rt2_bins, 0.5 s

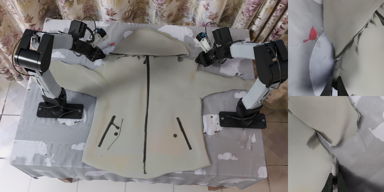R 287 -213 23, 25 52 -82, 65 -72 -26, 9. L 287 245 23, 23 -58 -78, -70 -65 28, 10. Camera -449 10 1144, 43 2 -90, 5 -100 0

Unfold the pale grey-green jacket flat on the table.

0 122 115 173 128 129 127 172 122 141 172 128 128 129 171
